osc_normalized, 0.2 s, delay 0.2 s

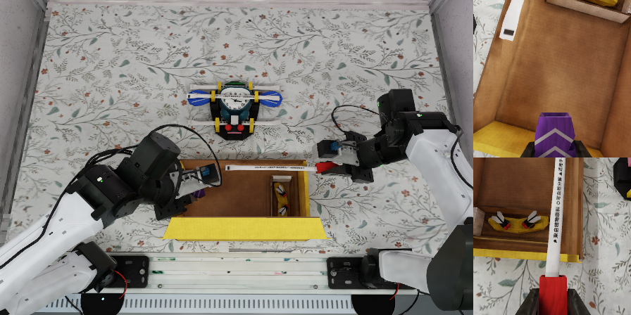R 223 -193 111, -3 64 -77, 100 5 0, 26. L 159 102 123, 14 -47 -87, -96 -27 0, 26. Camera -6 11 867, 31 -1 -95, 1 -100 1

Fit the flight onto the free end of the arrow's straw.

[0.000, 0.000, 0.000, 0.000, 0.000, 0.000, 0.60, 0.045, -0.040, -0.019, 0.006, 0.007, 0.000, 0.59]
